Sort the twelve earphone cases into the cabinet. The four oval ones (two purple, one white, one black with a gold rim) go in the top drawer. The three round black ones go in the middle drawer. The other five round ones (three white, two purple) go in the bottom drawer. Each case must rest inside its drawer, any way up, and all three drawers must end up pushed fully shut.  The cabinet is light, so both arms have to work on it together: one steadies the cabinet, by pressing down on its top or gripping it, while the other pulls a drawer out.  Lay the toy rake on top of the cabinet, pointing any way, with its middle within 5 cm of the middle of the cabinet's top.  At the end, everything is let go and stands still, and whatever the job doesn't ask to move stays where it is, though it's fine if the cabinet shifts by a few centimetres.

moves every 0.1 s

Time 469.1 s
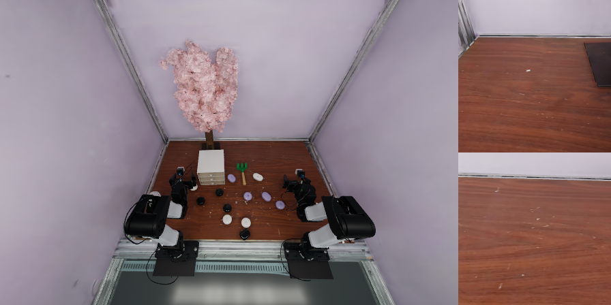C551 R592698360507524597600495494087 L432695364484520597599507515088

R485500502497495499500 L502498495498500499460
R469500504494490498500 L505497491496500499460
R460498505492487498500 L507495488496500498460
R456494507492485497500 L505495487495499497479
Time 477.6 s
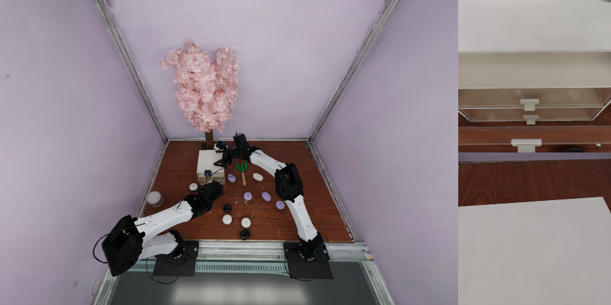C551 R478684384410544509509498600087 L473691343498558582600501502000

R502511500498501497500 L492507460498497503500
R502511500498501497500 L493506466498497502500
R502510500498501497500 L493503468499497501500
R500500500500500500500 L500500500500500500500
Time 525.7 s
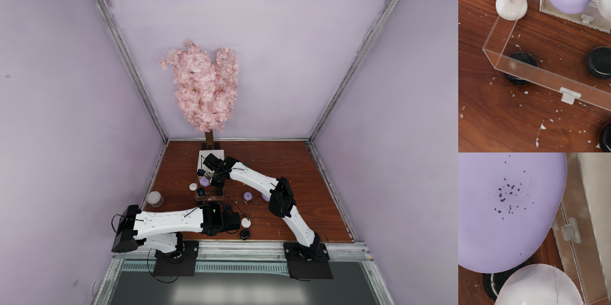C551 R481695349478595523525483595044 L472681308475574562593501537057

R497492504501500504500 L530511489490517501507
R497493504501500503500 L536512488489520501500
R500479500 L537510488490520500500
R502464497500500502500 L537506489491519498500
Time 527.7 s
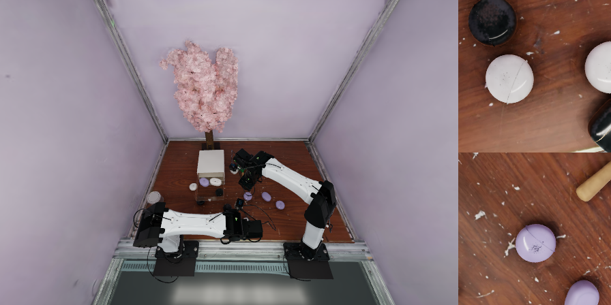C551 R522683339493599515562492578044 L502694294499592539595513470060

R525502507503511506500 L529501491494513495500
R533509504502512506500 L531503490494514495500
R525503507502510506500 L528501492495512495500
R523503507503509507500 L528502492495512495500
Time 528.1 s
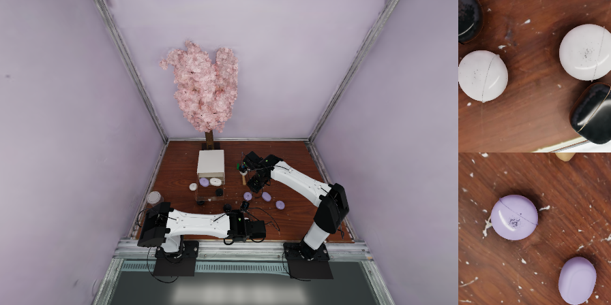C551 R533688338495599514570494571044 L507696291502594533591512460060

R522506507503509508500 L529504492494513495500
R531513504502510507500 L531506491494515495500
R522507506502508506500 L527504493495512494500
R518508508503506507500 L526505494495512494500
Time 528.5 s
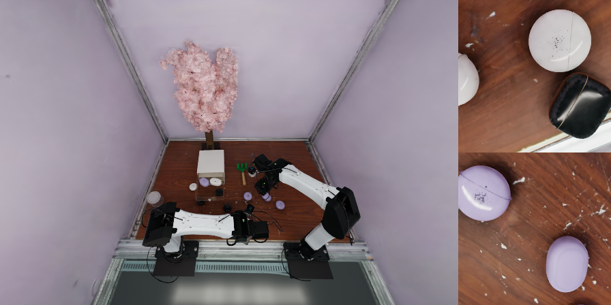C551 R543693336495599512576496564044 L510700289504596527586510451060

R519512507504505508500 L525507495494513494500
R526517504503505507500 L524511495494514495500
R520510506504504506500 L520509496495512495500
R509509508505501506500 L516510498495510495500
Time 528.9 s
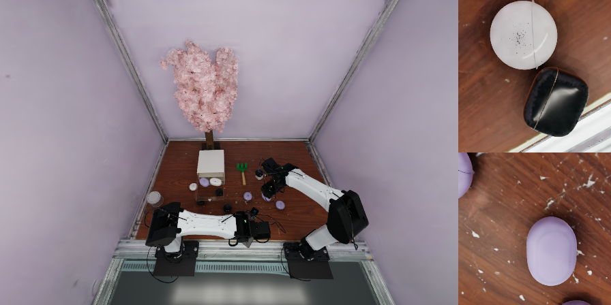C551 R552700335494599510581499559044 L514703286507597521580507441060

R502510508505499505500 L513509501496509496500
R503513506504498504500 L512509502496508496500
R503510507504499504500 L512508502497507496500
R502507508505499504500 L511507502497506496500
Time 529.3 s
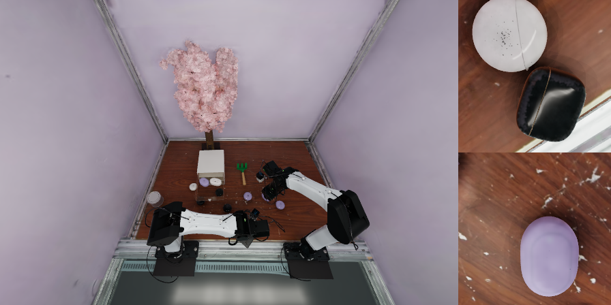C551 R554706334493599510581500559044 L514706286508598517577505436060

R501505508504499504500 L511506502498505496500
R500504507504499504500 L511505502498505496500
R500503507504499504500 L511504502498505496500
R501504506504499503500 L511504503498504496500
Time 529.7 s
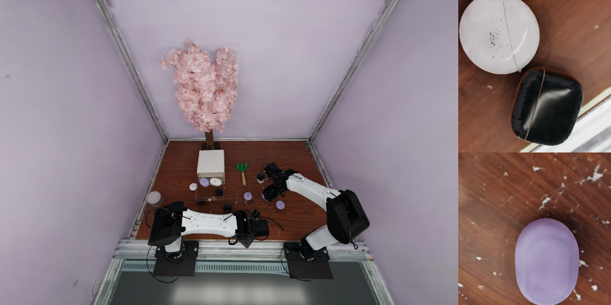C551 R554708334493599510580500560044 L514708286508599515574504433060

R501504506503500503500 L510504503499504496500
R501501507503500503500 L510503503499503496500
R500498508503500503500 L510502503499503496500
R499498507503499503500 L510500503500502496500
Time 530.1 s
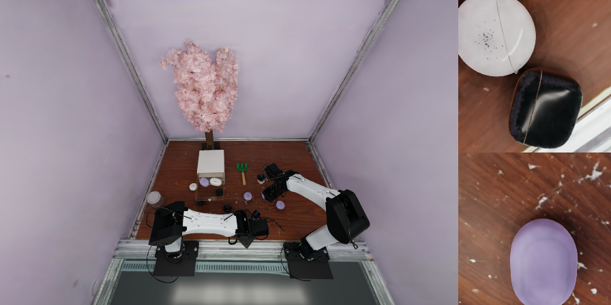C551 R555710334492599511580500559044 L514709285508599514573503432060

R499498506503499503500 L510500503500502496500
R499498506503500503500 L510500503500501496500
R499498505503500503500 L510500503500501496500
R499497505503500503500 L510500503500501496500
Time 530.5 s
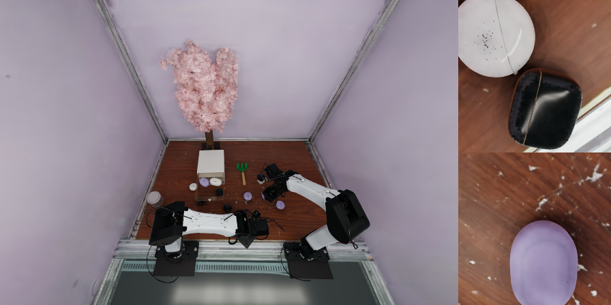C551 R555710334492599511580500560044 L514709285508599514573503432060

R499497505502500503500 L509500503500501496500
R499496506502500503500 L509500503500501496500
R499496506503500503500 L508500503500501496500
R499496506503500503500 L507500503500501497500
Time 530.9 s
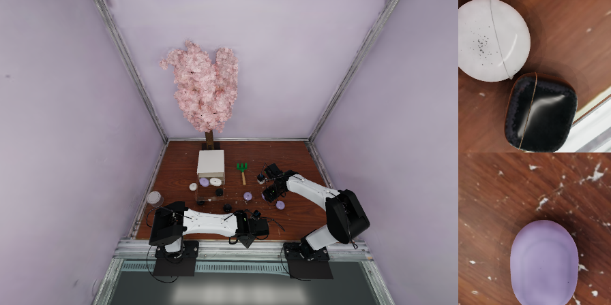C551 R555710334492599511580500560044 L515709286510599514573502431060

R499496506503500503500 L506500503
R499496506503500503500 L506499503
R499496506503500502500 L506499503
R499496506503500502500 L506499502
R499496505502500502500 L506499502
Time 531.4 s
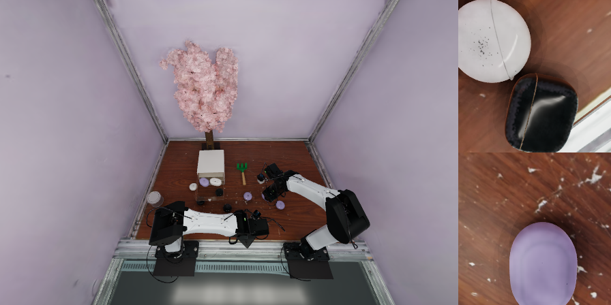C551 R555710334492599512580500559044 L515709286510599514573502431060

R499496504502500502500 L506499502
R499496504502500502500 L506499502
R499496504 L506499502
R499496504 L505499502
R499496504 L504499502
R499496504 L503500501
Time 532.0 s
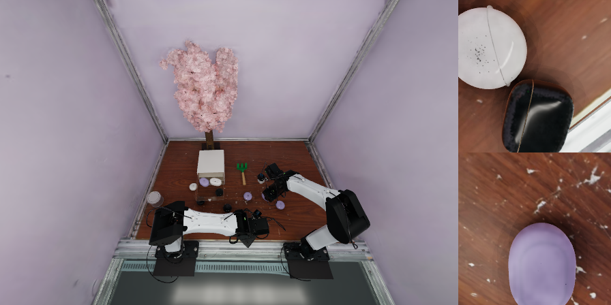C551 R555710335491599512581500559044 L516709286511598513572501431060

R499497503 L502500501
R499498502
R499499502
hold
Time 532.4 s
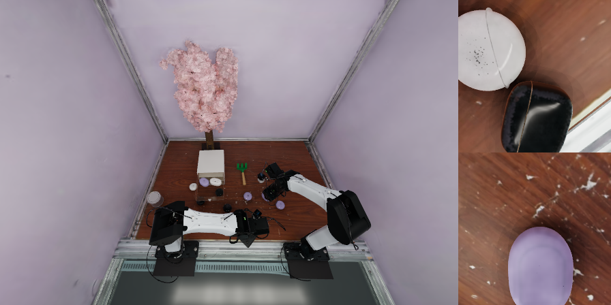C551 R555709335490599513580500559044 L517709286512598513572501431060

hold
R499511503500499500518 L502505501
R498521505501499500518 L502510501500502500500
R498523505500499500511 L502510501
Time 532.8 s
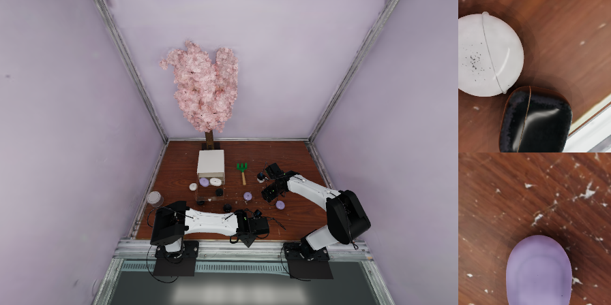C551 R554711336489598515580500560061 L517710286512598513572501430060

R498526503 L502513502
R498523504 L503513502500503499500
R498518503 L503511502
R499516501 L503511502
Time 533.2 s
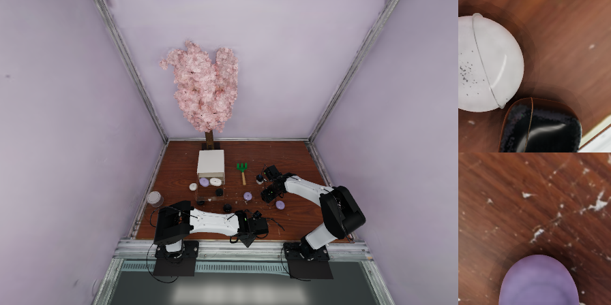C551 R554716337489598515580500560062 L517714287511599513570501429060

R499514501 L504510502500502499500
R500514500 L503510502
R501513498 L502507501
R501512498 L502507500500502499500
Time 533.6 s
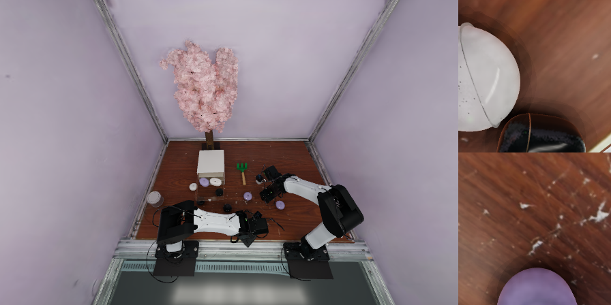C551 R553717338489598516580500560062 L518717288512598513569501428060

R501511497 L502507501
R501512497497500499500 L502509501
R501512497497500498500 L502509501500502500500
R502511496497500498500 L502506501
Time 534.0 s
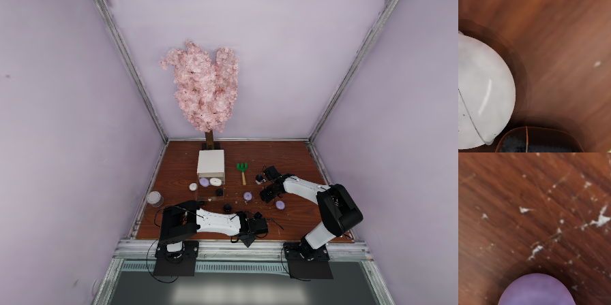C551 R553718338488598516580500560062 L518720288512598512568501427060

R502510496497500498500 L501503500
R502509496
R502509496
R502509496
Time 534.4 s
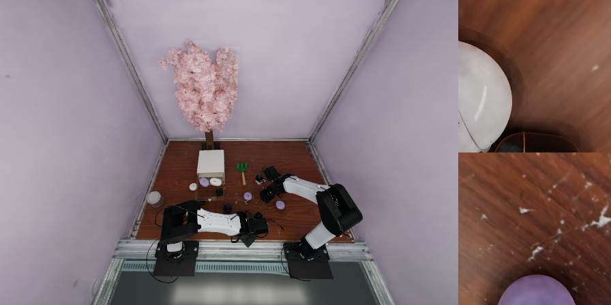C551 R553718339488598516580500560062 L519720288513598512568500426060

R502509496497500498500
R502509496497500498500
R502508496
R502505497
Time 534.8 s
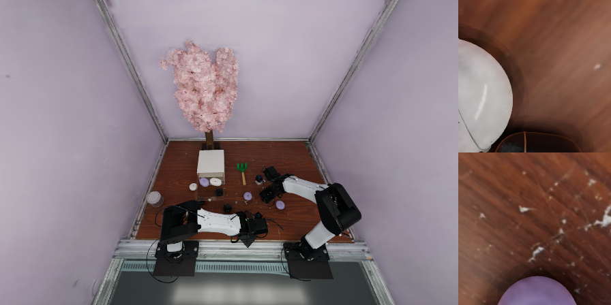C551 R553719338489598515580500560062 L518720288513598512568501426060

R501505497
R501505497
R501505497
R501505497
R501505497
R501505497
R501503498
R501502499
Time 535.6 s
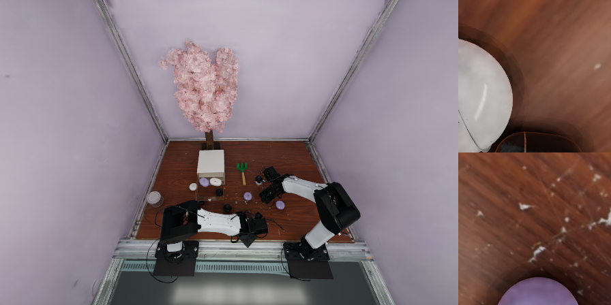C551 R553720338490599513580500560062 L518720288513598512568501426060

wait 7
R501500500500500500493
R501500500500500500493
R501500500500500500486
R500500499500500500486
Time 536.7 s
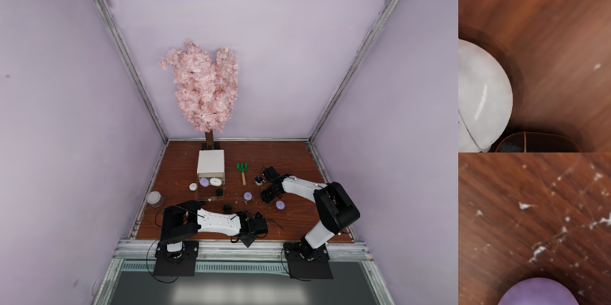C551 R553721338490599513580500560048 L518720288513598512568501426060

R500500499500500500486
R500500500501500500486
R500499500501500500486
R500499500501500500493
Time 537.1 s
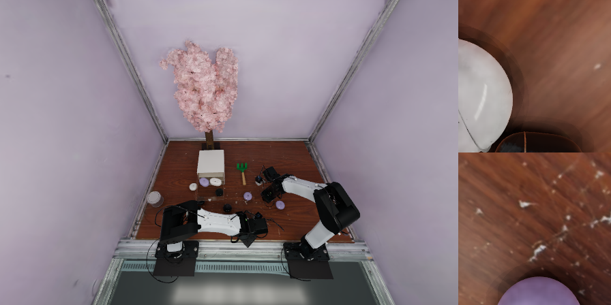C551 R554721338490599513580500560041 L518720288513598512568501426060

R500499500501500500493
R500499500500500500493
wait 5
R492480495499500500490
R484460489497501499490
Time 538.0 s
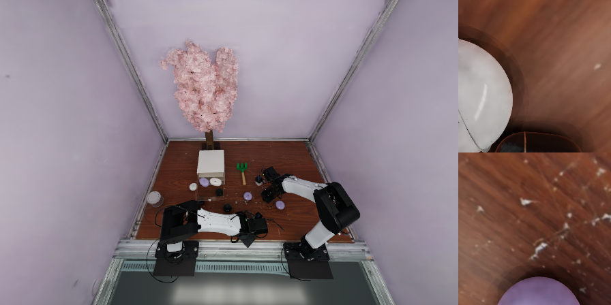C551 R553720336491599511580501560041 L518720288513598512568501426060

R469443490498502503490
R458433494500504508490
R454435494499507511490
R452440491496508512490
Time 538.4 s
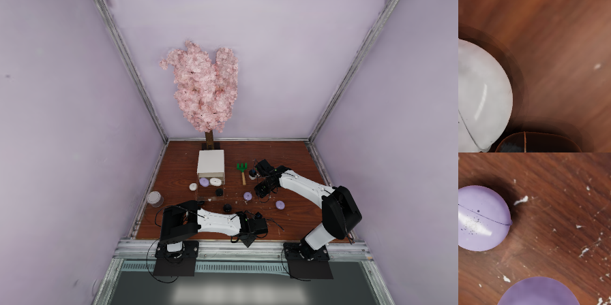C551 R540701337485598513580504559041 L518720288513598512568501426060

R448445490494507512490
R445448491493506513490
R441455493492505513490
R440461493491504513490
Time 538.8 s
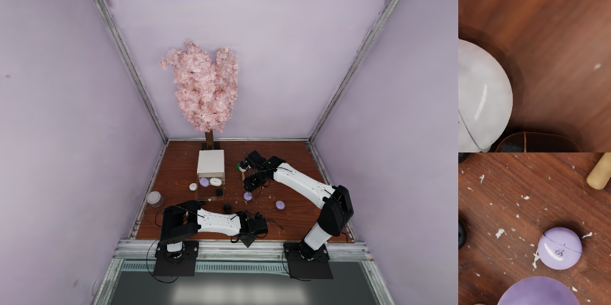C551 R522685337473596511581516556041 L518720288513598512568501426060

R444468493491503512490
R449474493492503511490
R454478494493502510490
R467484494494502507490
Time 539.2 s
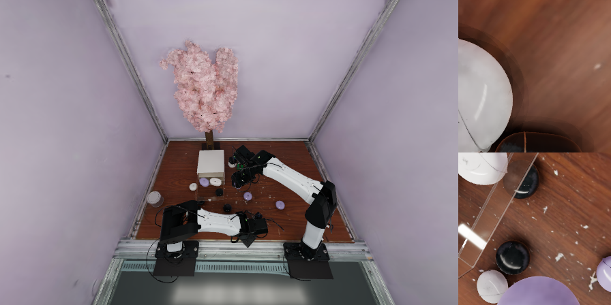C551 R507678337465593507580527554041 L518720288513598512568501426060

R465487495495501508490
R461489495495500509490
R452488497495499510490
R461490497497499509490
